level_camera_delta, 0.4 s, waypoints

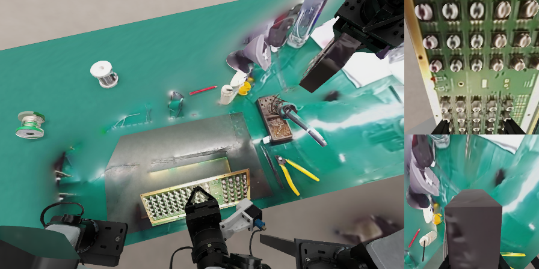R 272 288 320, 14 92 36, 76 13 -64, 38. L -27 479 48, -20 60 78, 11 80 -59, 55. Camera 563, -4 91 41, 100 4 0

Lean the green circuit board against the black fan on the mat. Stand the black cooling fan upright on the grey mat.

R446451479517456494462 L493476511512500502459
